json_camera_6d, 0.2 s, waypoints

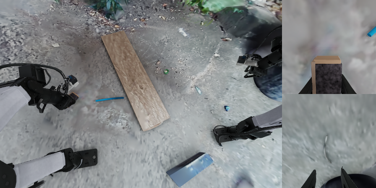R 637 -123 700, -5 32 95, 42 -85 31, 40. L -354 30 579, 8 16 98, 84 53 -15, 39. Camera 632, 8 -35 -93
{"right": {"position": [0.637, -0.123, 0.700], "rotation": [-0.904, -0.416, 0.097, 0.424, -0.850, 0.312], "gripper": 0.040}, "left": {"position": [-0.354, 0.030, 0.579], "rotation": [0.542, -0.835, 0.093, 0.837, 0.526, -0.153], "gripper": 0.039}}

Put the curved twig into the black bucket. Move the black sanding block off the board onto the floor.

{"right": {"position": [0.637, -0.123, 0.700], "rotation": [-0.904, -0.415, 0.099, 0.425, -0.850, 0.311], "gripper": 0.040}, "left": {"position": [-0.351, 0.034, 0.581], "rotation": [0.537, -0.838, 0.093, 0.838, 0.518, -0.169], "gripper": 0.033}}
